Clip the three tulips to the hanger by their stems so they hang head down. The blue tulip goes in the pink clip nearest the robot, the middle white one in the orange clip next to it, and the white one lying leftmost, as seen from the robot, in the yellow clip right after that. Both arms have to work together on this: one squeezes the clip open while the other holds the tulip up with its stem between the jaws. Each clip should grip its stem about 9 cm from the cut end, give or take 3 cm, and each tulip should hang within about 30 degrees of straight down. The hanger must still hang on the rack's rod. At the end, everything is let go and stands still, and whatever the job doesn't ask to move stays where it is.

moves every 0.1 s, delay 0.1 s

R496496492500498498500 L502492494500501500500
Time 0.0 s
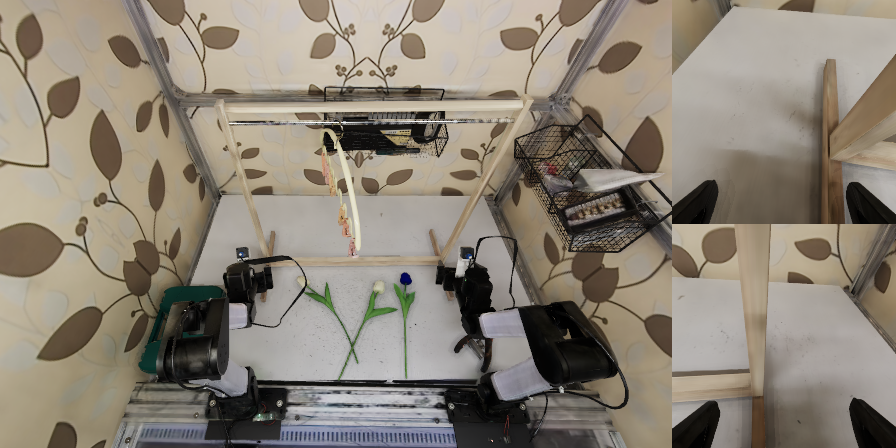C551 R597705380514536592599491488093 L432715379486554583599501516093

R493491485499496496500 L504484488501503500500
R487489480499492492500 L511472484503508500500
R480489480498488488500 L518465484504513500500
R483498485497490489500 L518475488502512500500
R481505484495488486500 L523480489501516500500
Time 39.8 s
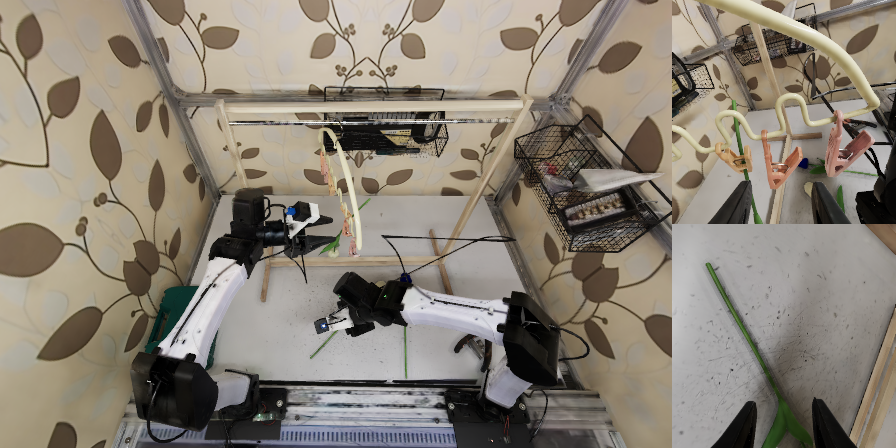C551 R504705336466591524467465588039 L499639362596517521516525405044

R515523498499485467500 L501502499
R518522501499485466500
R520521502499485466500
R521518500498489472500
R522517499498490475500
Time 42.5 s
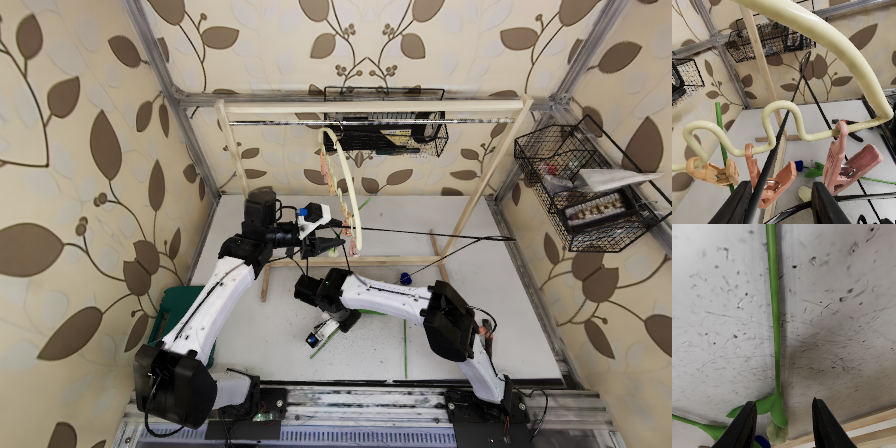C551 R507716340517597519431497572039 L505641362596519519515522404044

R512523496499502493500 L512498511503499499500
R510521497499502494500 L510497510503499499500
R510519497499501495500 L508496509503499499500
R508513498499501497500 L504496508503499499500
R506508498 L502495506503499499500
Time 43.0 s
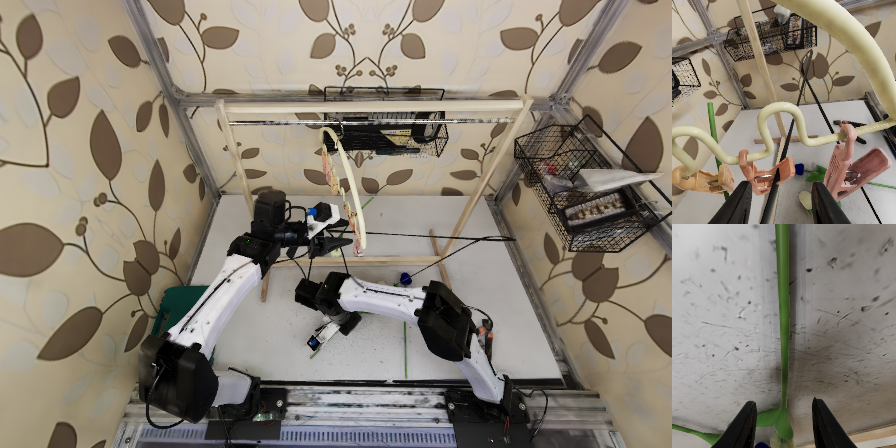C551 R508720339519596519432499573039 L509642363596519519514522404044

R504504499500501499500 L501496506503499499500
R503502499 L501496505
R501499500500501500500 L501497504
R500497500500501501500 L501497503
R500497500 L501497503
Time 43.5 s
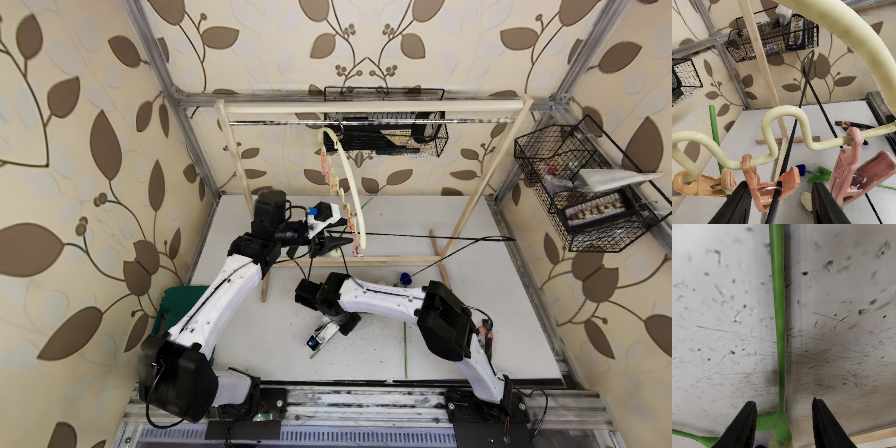C551 R507721339518596519432498573039 L509642363596519520515523404044

R501497500 L500498503
R502497499 L500498503
R502497499 L500498503
R502497499 L500497503
R502497499 L500497503
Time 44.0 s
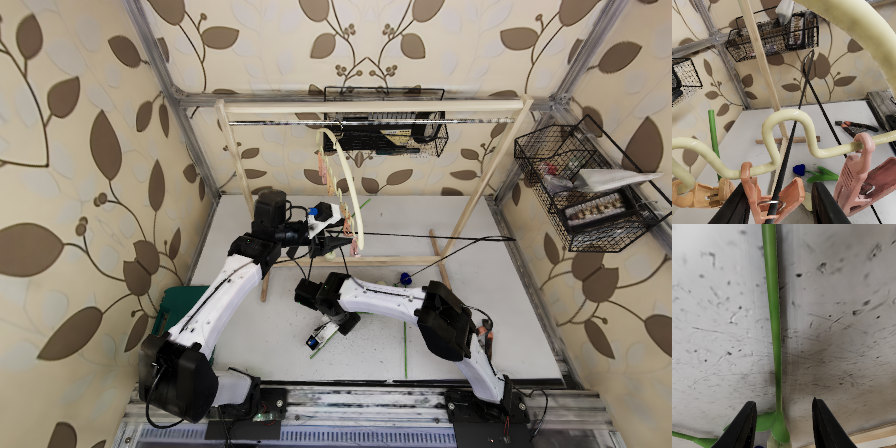C551 R507720340517597520432497573039 L509642363596519520515523404044

R503498499 L500497503
R503498498 L500498503
R503498498 L500498503
R503498498 L500498503
R504498498 L500498503
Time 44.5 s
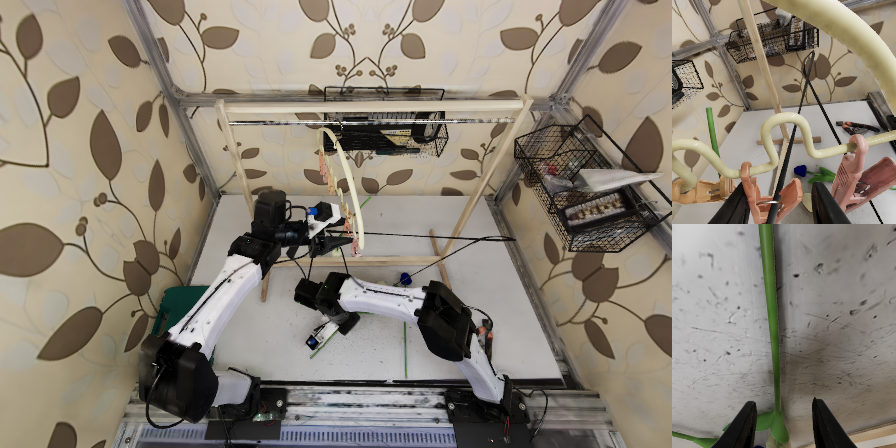C551 R507720340517597520432497573039 L509641364596519520515523404044

R503498498 L500498503
R503498498 L500498503
R503498498 L500499502
R503498498 L500499502
R503498498
